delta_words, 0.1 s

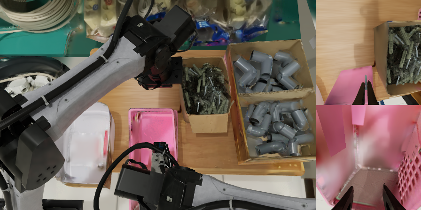R -6 656 7, -15 99 -1, 99 15 5, 42. L 18 601 286, 18 97 15, 98 -18 -4, 3. Camera 729, 0 94 35, 100 0 0

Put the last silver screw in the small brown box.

R tipaway 0 open 1 L right 38 up 11 near 9 ccw 1 tipright 2 close 3
